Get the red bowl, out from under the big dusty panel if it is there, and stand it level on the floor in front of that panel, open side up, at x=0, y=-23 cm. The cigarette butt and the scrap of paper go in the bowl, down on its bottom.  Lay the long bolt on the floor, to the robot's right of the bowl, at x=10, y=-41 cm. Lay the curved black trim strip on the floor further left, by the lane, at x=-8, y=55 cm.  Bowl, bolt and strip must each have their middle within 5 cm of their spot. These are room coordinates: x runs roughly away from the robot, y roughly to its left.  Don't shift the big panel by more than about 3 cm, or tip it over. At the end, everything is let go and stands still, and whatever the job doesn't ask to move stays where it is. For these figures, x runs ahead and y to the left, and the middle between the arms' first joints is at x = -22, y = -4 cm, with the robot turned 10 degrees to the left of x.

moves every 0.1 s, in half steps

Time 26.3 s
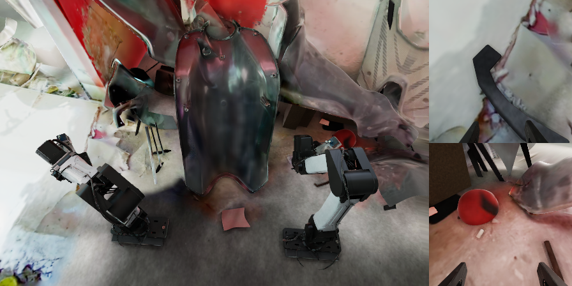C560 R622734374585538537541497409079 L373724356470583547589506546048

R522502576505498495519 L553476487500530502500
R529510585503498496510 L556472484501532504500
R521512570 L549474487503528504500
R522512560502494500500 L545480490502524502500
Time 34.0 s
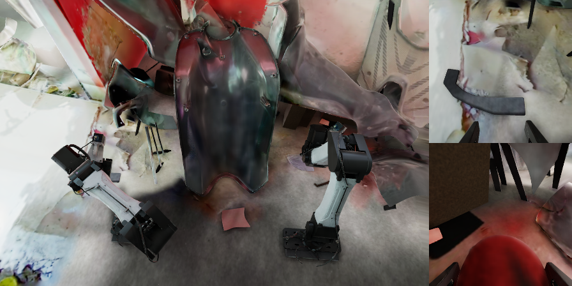C560 R635737392584533544550487414090 L399712352484577562597523496048

R421448466501484494500 L576500496500538500500
R442460475501488496500 L560502496500530498500
R443468469498488498500 L558500496500530498500
R438474462494486501500 L558498496500532498500
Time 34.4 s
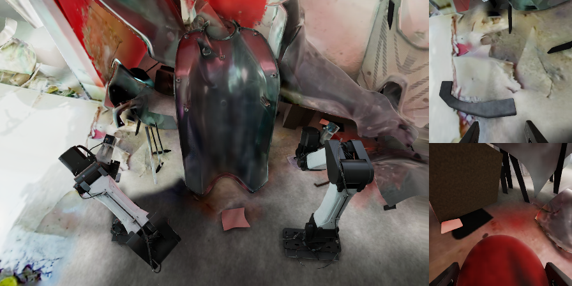C560 R624731388580532550556485419090 L408710352491576565594528481048

R427472449492484501500 L566498495500536498500
R441474464496486503500 L554498495500528498500
R446478459493488507500 L558494494500532498500
R445484451489488510500 L562492496500536500500
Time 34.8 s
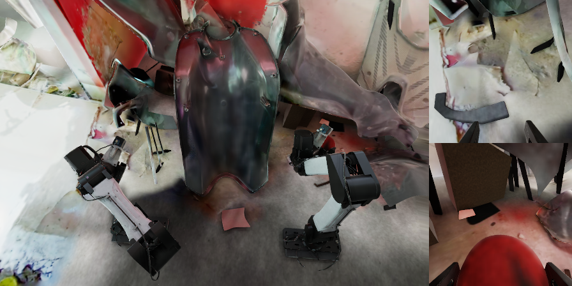C560 R614726383576534556563485424090 L415710351498576565589531467048

R444486447489488510500 L562488496502536500500
R438484442488486516500 L564482496504542503500
R441490435483486520500 L568478493505546505500
R444490427480486529500 L570474495505552507500
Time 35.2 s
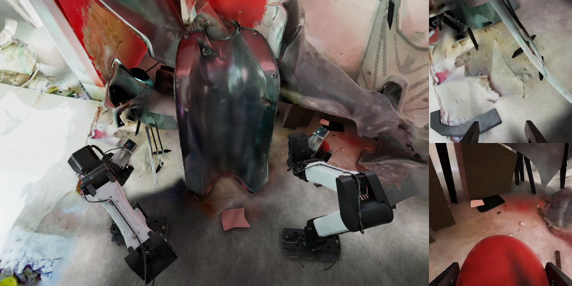C560 R605721375569542560569487429090 L423709351508576565580534451048

R442488429479486537500 L568470495505556509500
R449490434476488546500 L562470494505556509500
R451492438474488550500 L562474494503556510500
R458500439473490554500 L558478494503556510500
